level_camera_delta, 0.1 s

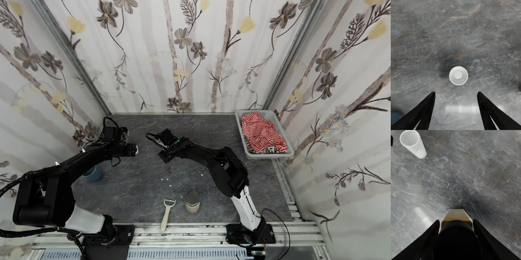R -153 738 428, -38 86 35, 67 0 74, 57. L -368 717 439, 0 86 51, 100 0 0, 76. Camera 804, 1 77 63, 100 -1 0

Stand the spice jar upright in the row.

R503501499498500499524 L504516526506500500499
